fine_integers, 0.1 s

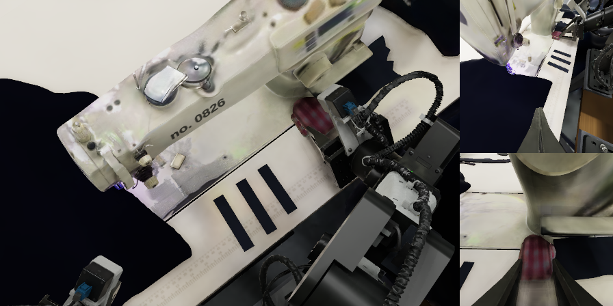R 181 -307 24, 84 -1 -54, 0 -100 2, 44. L 162 70 117, 30 -73 -61, -92 -38 1, 0. Camera 29 -13 1005, 20 -15 -97, -61 -79 0
18056,-30662,2360,27416,141,14973,4403,16192,6999,11729,20382,-13518,9940,0

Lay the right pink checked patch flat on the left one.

17893,-30434,1735,27741,-81,14842,3098,16177,6980,11734,20368,-13509,9942,0
